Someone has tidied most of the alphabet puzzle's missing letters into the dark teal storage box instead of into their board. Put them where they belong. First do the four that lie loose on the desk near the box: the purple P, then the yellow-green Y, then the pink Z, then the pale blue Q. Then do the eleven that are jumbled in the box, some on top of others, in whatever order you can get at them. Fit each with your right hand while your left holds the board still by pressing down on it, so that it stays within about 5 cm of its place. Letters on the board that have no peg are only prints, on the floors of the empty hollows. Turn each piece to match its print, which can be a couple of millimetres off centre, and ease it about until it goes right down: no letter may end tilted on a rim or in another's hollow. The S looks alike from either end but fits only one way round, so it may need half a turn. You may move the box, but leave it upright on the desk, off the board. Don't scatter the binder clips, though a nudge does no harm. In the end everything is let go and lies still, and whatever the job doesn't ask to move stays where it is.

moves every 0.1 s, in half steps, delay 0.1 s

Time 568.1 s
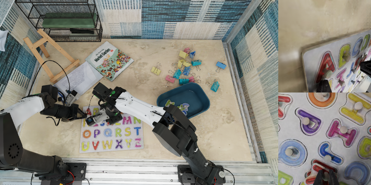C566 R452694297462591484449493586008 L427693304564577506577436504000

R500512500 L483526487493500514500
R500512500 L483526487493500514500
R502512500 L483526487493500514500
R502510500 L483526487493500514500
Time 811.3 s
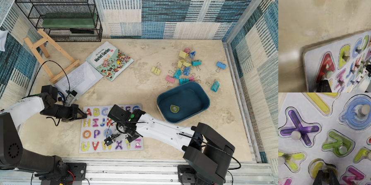C566 R476695283475597503446484582009 L427693304564576506576435505000

R494502492 L481526489495500516500
R492502492 L481526489495500516500
R494502492 L481526489495500516500
R494502492 L481526489495500516500
R496504492 L481526489495500516500
R498502494 L481526489495500516500
R500502496 L481526489495500516500
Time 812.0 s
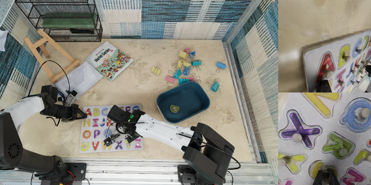C566 R476695283475597503446484582009 L427693304564576506576435505000

R500502496 L481526489495500516500
R500502496 L481526489495500516500
R500502496 L481526489495500516500
R500502496 L481526489495500516500
R500502496 L481526489495500516500
L481526489495500516500
L481526489495500516500
R500502496 L481526489495500516500
L481526489495500516500
R504502498496506498500 L481526489495500516500
R508502500494510496500 L481526489495500516500
R506502500496500496500 L481526489495500516500
R504502500500488498500 L481526489495500516500
R500502498498496500500 L481526489495500516500
R496500494494508502500 L481526489495500516500
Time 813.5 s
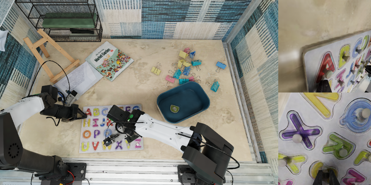C566 R476695283475597502445484582009 L427693304564576506576435505000

R494500494494506502500 L481526489495500516500
R492500494496498502500 L481526489495500516500
R494500494 L481526489495500516500
R494500494 L481526489495500516500
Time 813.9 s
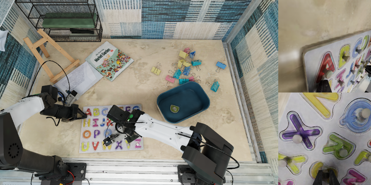C566 R475696282476597502446485583009 L427693304564576506576435505000

R494500492 L481526489495500516500
R494500492 L481526489495500516500
R494500492 L481526489495500516500
R494500494 L481526489495500516500
R494500492 L481526489495500516500
R494500492 L481526489495500516500
R494500492 L481526489495500516500
R494500494 L481526489495500516500
R494500494 L481526489495500516500
R494500492 L481526489495500516500
R494500492 L481526489495500516500
R498502496496498504500 L481526489495500516500
R500504498494498504500 L481526489495500516500
R502504498492498506500 L481526489495500516500
R502506498490498510500 L481526489495500516500
R502506498490498510500 L481526489495500516500
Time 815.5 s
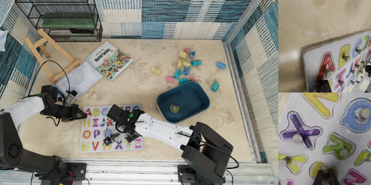C566 R476696282475597500446486583009 L427693304564576506576435505000

R502506498492498510500 L481526489495500516500
R504508498494498508500 L481526489495500516500
R504508500496498506500 L481526489495500516500
R504506500 L481526489495500516500
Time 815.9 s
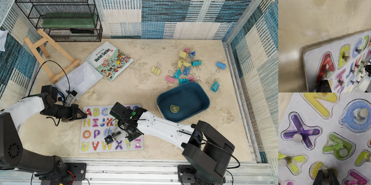C566 R476696282471596496447487584009 L427693304564576506576435505000

R504506500 L481526489495500516500
R504506500 L481526489495500516500
R504506500 L481526489495500516500
R504506500 L481526489495500516500
R504506500 L481526489495500516500
R504506500 L481526489495500516500
R504506500 L481526489495500516500
R504506500 L481526489495500516500
R504506500 L481526489495500516500
R504506500 L481526489495500516500
R504506500 L481526489495500516500
R504506500 L481526489495500516500
R504506500 L481526489495500516500
R504506500 L481526489495500516500
R502502500500498500520 L481526489495500516500
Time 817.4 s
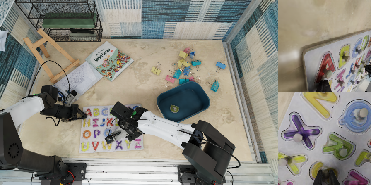C566 R476696282470595496447488584009 L427693304564576506576435505000

R500498500500500500520 L481526489495500516500
R500492502502500500514 L481526489495500516500
R508492500 L481526489495500516500
R508480500 L481526489495500516500
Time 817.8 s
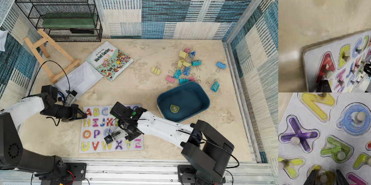C566 R474696283469595496447486584028 L427693304564576506576435505000

R508470500 L481526489495500516500
R508454500 L481526489495500516500
R508440504 L481526489495500516500
R505418514504512502500 L481526489495500516500
R505404518504522504500 L481526489495500516500
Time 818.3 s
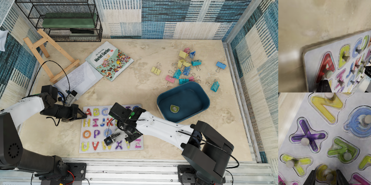C566 R475695280472596492446491583028 L427693304564576506576435505000

R513392521506538504500 L481526489495500516500
R521382525506548504500 L481526489495500516500
R536388532506556504500 L481526489495500516500
R550396540508560502500 L481526489495500516500
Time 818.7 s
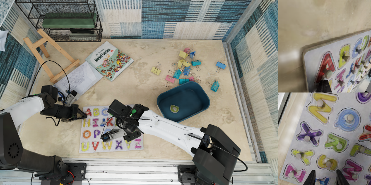C566 R475685281471595494458493590028 L427693304564576506576435505000

R566414547508564500500 L481526489495500516500
R575424555508566500500 L481526489495500516500
R581436556510566500500 L481526489495500516500
R586450552508566498500 L481526489495500516500
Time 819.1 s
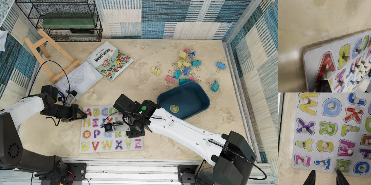C566 R482676285470595501483494598028 L427693304564576506576435505000

R590460550508564498500 L481526489495500516500
R588466550508564498500 L481526489495500516500
R588468552510564500500 L481526489495500516500
R586468550510562500500 L481526489495500516500
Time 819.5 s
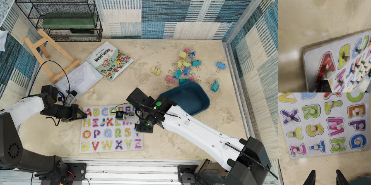C566 R492674290473596507512497599028 L427693304564576506576435505000

R586468552512562499500 L481526489495500516500
R586468552512562499500 L481526489495500516500
R586468550512562499500 L481526489495500516500
R588468550512564499500 L481526489495500516500
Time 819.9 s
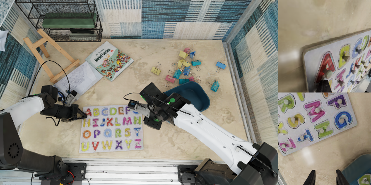C566 R503674296477596512539498592028 L427693304564576506576435505000

R588468548512562499500 L481526489495500516500
R588470546512562499500 L481526489495500516500
R588472546514562499500 L481526489495500516500
R590474544514562497500 L481526489495500516500
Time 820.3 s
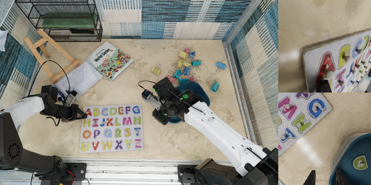C566 R514674303481597517563499577028 L427693304564576506576435505000

R590476544514562497500 L481526489495500516500
R588476546514562497500 L481526489495500516500
R582482546514558497500 L481526489495500516500
R574484543516554497500 L481526489495500516500
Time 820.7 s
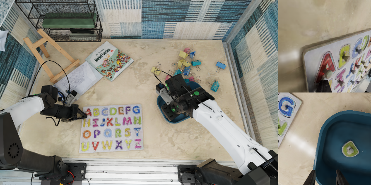C566 R525675307486597519582501557028 L427693304564576506576435505000

R564486539518546497500 L481526489495500516500
R549482532518534497500 L481526489495500516500
R539484528518528495500 L481526489495500516500
R535486526518526495500 L481526489495500516500
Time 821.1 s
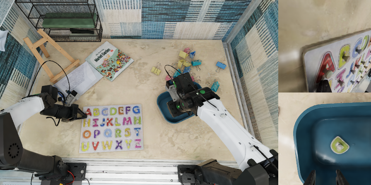C566 R531677310489597521591501541028 L427693304564576506576435505000

R535488526518526495500 L481526489495500516500
R537490526516524495500 L481526489495500516500
R535488528518524493500 L481526489495500516500
R535490526516524493500 L481526489495500516500
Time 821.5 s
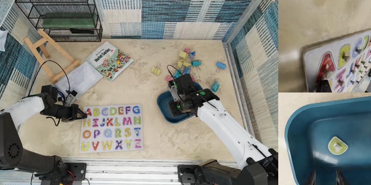C566 R533679311491597522594502534028 L427693304564576506576435505000

R533492527516524493500 L481526489495500516500
R533488525516520493500 L481526489495500516500
R531484525516516493500 L481526489495500516500
R529480523516512493500 L481526489495500516500
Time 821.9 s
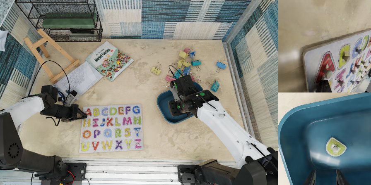C566 R534681311492597523596502528028 L427693304564576506576435505000

R529478523514512491500 L481526489495500516500
R529480521514510491500 L481526489495500516500
R529478521514510491500 L481526489495500516500
R523478519514508493500 L481526489495500516500
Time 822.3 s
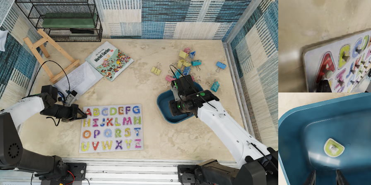C566 R535681312493597524597500526028 L427693304564576506576435505000

R515480513512506495500 L481526489495500516500
R506482510508502498500 L481526489495500516500
R502488506 L481526489495500516500
R500496502 L481526489495500516500
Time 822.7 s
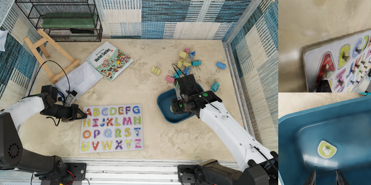C566 R537679314497596529597496523028 L427693304564576506576435504000

R498496502 L481526489495500516500
R498496502 L481526489495500516500
R498496502 L481526489495500516500
R498496502 L481526489495500516500
L481526489495500516500
L481526489495500516500
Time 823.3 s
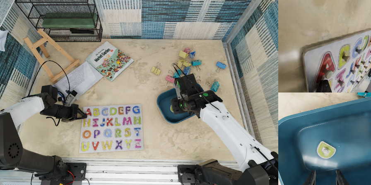C566 R538679314497595530597496523028 L427693304564576506576435504000

L481526489495500516500
L481526489495500516500
L481526489495500516500
L481526489495500516500
R498530504502500502500 L481526489495500516500
R498552508 L481526489495500516500
R498568510504502502500 L481526489495500516500
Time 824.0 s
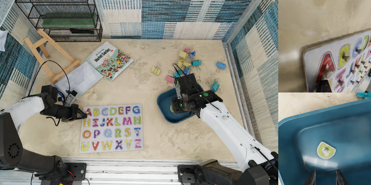C566 R538679315497595530597496523028 L427693304564576506576435504000

R496572508 L481526489495500516500
R497562512 L481526489495500516500
R495542512 L481526489495500516500
R496536510 L481526489495500516500
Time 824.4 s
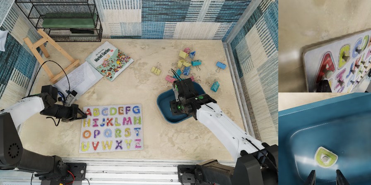C566 R538688315497595531597496522028 L427693304564576506576435504000

R498536506 L481526489495500516500
R498540500 L481526489495500516500
R500542496 L481526489495500516500
R500534496 L481526489495500516500
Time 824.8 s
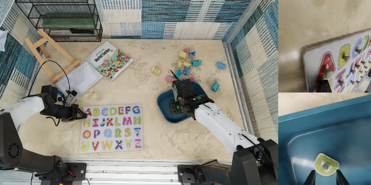C566 R537690317496595532597496522028 L427693304564576506576435504000

R500534496 L481526489495500516500
R500534496 L481526489495500516500
R502534494 L481526489495500516500
R502530494 L481526489495500516500
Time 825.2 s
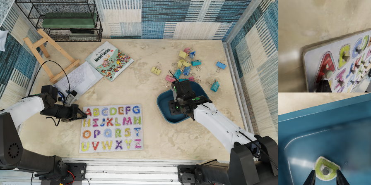C566 R537693318496594533597496522028 L427693304564576506576435504000

R502524494 L481526489495500516500
R502522492 L481526489495500516500
R502522490 L481526489495500516500
R504522490 L481526489495500516500
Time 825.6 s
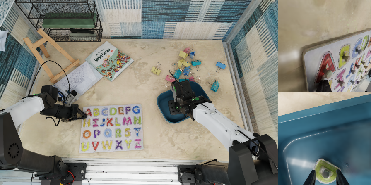C566 R537693318496594533597496522028 L427693304564576506576435504000

R502520490 L481526489495500516500
R502510496 L481526489495500516500
L481526489495500516500
L481526489495500516500
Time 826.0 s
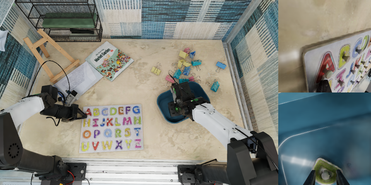C566 R537696317496595531597496522028 L427693304564576506576435504000

L481526489495500516500
L481526489495500516500
L481526489495500516500
L481526489495500516500
R500500498500500500494 L481526489495500516500
R500500498500500500494 L481526489495500516500
R500500498500500500488 L481526489495500516500
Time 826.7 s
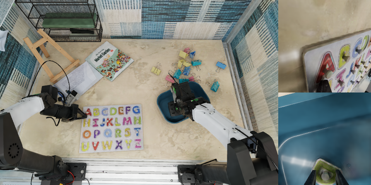C566 R537696317496595532597496522025 L427693304564576506576435504000

R500500500500500500488 L481526489495500516500
R498500500500500500490 L481526489495500516500
R498500500500500500493 L481526489495500516500
R498500500500500500494 L481526489495500516500
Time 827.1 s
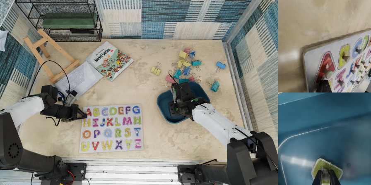C566 R537696317496595532597496522009 L427693304564576506576435504000

R500500500500500500495 L481526489495500516500
R498500500500500500495 L481526489495500516500
R498500500500500500495 L481526489495500516500
R500490498500500500504 L481526489495500516500
R500480498 L481526489495500516500
R502450494 L481526489495500516500
R502420492 L481526489495500516500
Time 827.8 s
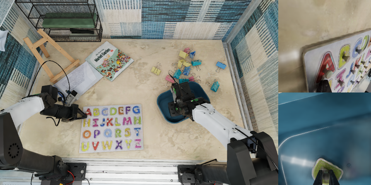C566 R537696316497595531598496522008 L427693304564576506576435504000

R500394496 L481526489495500516500
R500384494 L481526489495500516500
R503422488 L481526489495500516500
R505462482 L481526489495500516500
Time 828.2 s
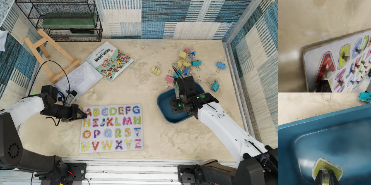C566 R537682317496594534598497521008 L427693304564576506576435505000

R505488482494500498500 L481526489495500516500
R501490488 L481526489495500516500
R502488494 L481526489495500516500
R500488498 L481526489495500516500
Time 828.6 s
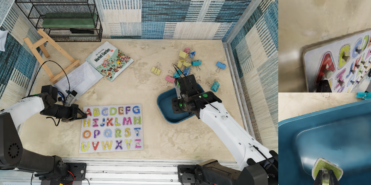C566 R538680315497595531598496522008 L427693304564576506576435505000

R500486500 L481526489495500516500
R498486502 L481526489495500516500
R498488504 L481526489495500516500
R498492506 L481526489495500516500
